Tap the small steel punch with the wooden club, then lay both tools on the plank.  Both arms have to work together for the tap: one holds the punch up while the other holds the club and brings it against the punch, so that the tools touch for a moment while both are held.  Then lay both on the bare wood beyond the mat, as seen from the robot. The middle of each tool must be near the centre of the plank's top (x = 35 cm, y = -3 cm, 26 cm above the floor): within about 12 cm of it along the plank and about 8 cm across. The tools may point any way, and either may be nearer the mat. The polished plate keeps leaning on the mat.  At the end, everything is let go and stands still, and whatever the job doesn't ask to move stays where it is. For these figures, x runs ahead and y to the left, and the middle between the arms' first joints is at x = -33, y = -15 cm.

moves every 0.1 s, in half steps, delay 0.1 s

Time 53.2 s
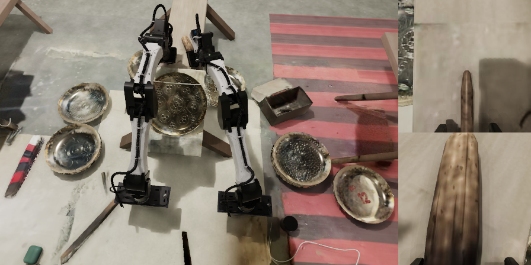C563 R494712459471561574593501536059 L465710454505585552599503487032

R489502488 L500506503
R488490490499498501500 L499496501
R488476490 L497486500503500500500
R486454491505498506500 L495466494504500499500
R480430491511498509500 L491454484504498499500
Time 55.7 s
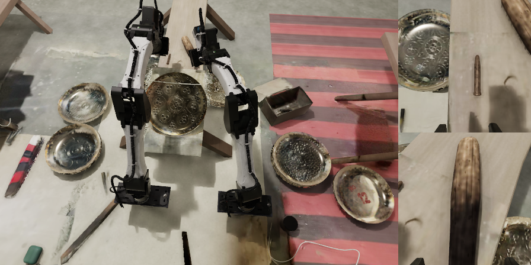C563 R497698445471563572593502536059 L460686444504580560599503489032

R503396494524498508500 L493476490
R502396496525496509500 L493478490
R500396497525496509500 L493480493
R500394497525496509500 L493480493
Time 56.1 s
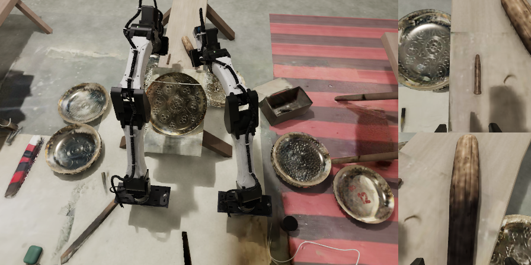C563 R498699445472564572593501536059 L459685444504580560599503489032

R497392500525498509500 L495482494
R496406501524498508500 L497488494
R494434505520498506500 L500494497
R494466508513498505500
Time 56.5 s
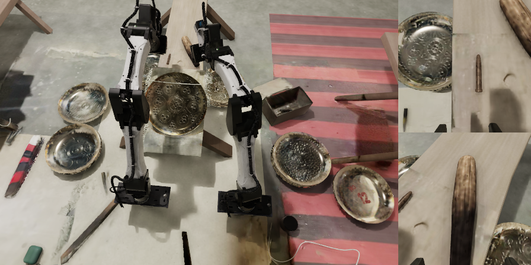C563 R498686444469556577593501536059 L459682443505579562599503488032

R496496507 L501508501
R497514503 L500510503
R500516503 L500510503
R500514503 L499510501
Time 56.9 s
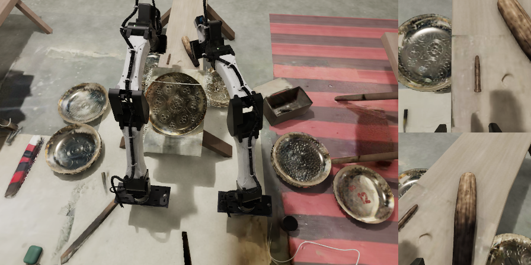C563 R498684445468553578593501537059 L459681443505578562599503488032

R500508503 L499510501
R500508503 L500510500
R500508503 L501510501
R500508503 L500510503
R500506503 L499510501
R500506503 L500508500
R499506501 L501508501
R500506503 L500508500
R500506503 L500508500
R500506503 L500508500
R500506503 L500508500
R499504501 L500506503
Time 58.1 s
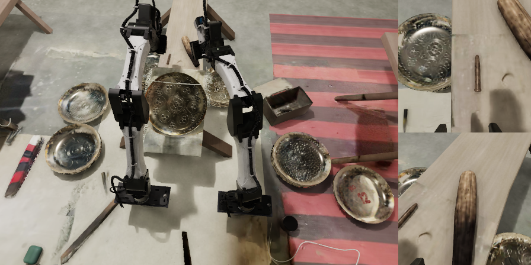C563 R498685445468554578593501537059 L459682442505579561599503488032

R500502500 L500504503
L500504503
L500504503
hold
R500496500
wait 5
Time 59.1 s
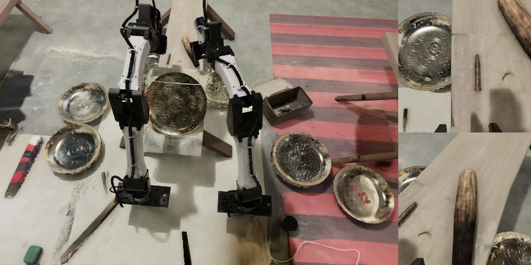C563 R497686445468554578593501537059 L459682442505579561599503488032

hold
hold
hold
hold
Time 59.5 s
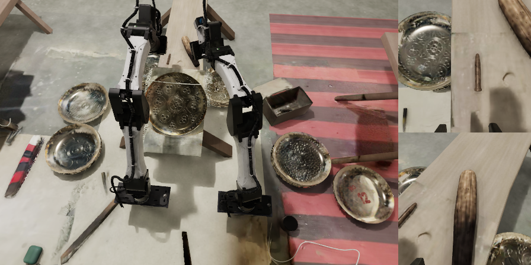C563 R497685445468554578593501537059 L459683443505579561599503488032

done
